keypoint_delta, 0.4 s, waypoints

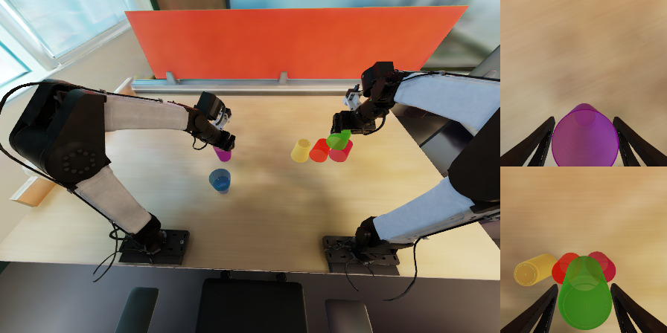R 334 418 448, 1 92 40, 100 0 -4, 74. L -118 488 464, 22 87 43, 89 0 -46, 82. Camera 567, -2 82 58, 100 2 0

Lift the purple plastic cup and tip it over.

R498497500501498505501498503 L499505498484501505514501490
